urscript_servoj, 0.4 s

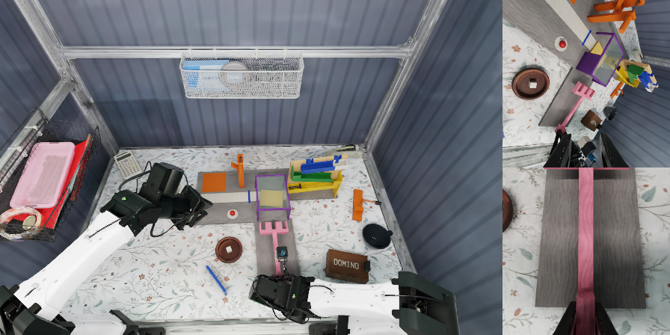R joints 72 72 31 -35 33 65, 148 -129 58, 57 4 -82, 4 -100 -2, 14. L joints -32 79 76 -49 13 -77, 285 81 258, 40 -52 -75, 51 -55 66, 25. Camera -113 -45 925, 63 0 -78, -2 -100 -1
servoj([1.2523, 1.2513, 0.5339, -0.6039, 0.5707, 1.1392]) # right
rq_move(214) # right
servoj([-0.5655, 1.3736, 1.3298, -0.8601, 0.2200, -1.3472]) # left
rq_move(182) # left

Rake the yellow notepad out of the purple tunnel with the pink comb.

servoj([1.1691, 1.2835, 0.5273, -0.5194, 0.5524, 1.0343]) # right
rq_move(255) # right
rq_move(181) # left
